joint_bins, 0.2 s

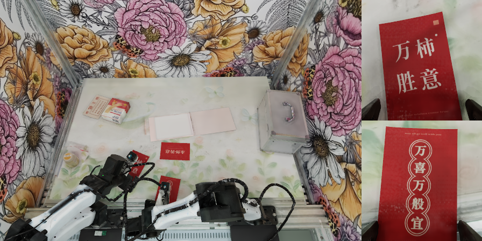R joints 97 122 79 -56 29 109, 47 48 14, 51 -9 -86, -19 -98 -1, 94. L joints -28 48 12 -23 -2 7, 183 210 27, 48 -21 -85, -54 -83 -10, 94. Camera -150 -13 966, 54 -1 -84, -2 -100 0

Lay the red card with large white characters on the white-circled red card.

128 129 128 128 128 128 232 130 131 128 127 129 132 255
